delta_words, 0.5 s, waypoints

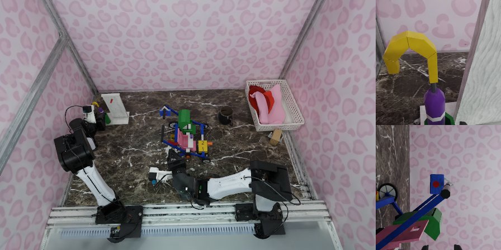R -69 773 374, -36 8 93, -3 -100 8, 21. L -470 879 650, 7 24 97, 100 -6 -5, 38. Camera 986, 0 83 55, 100 0 0

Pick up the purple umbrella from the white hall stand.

R right 0 tipaway 0 close 1 L right 1 down 7 away 21 tipleft 1 open 1
